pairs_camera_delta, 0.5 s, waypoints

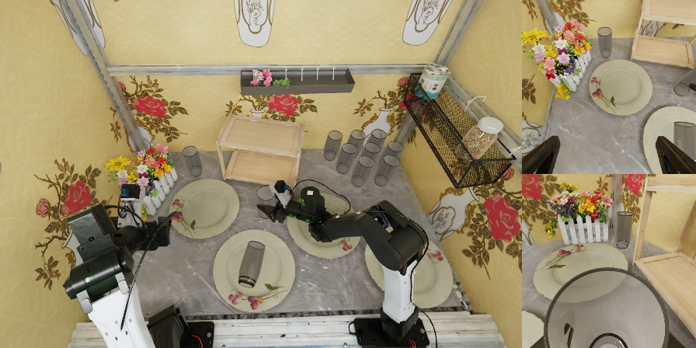R 14 90 916, -86 -24 45, 48 -68 56, 64. L -275 115 645, 2 -22 97, 100 0 -2, 90. Camera 887, -1 -64 -77

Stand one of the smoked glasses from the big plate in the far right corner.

R: position x=+118 y=-63 z=+7 rotation rx=-0.3 ry=+16.0 rz=+21.4 grip=-41 | L: position x=+0 y=+0 z=+0 grip=+1
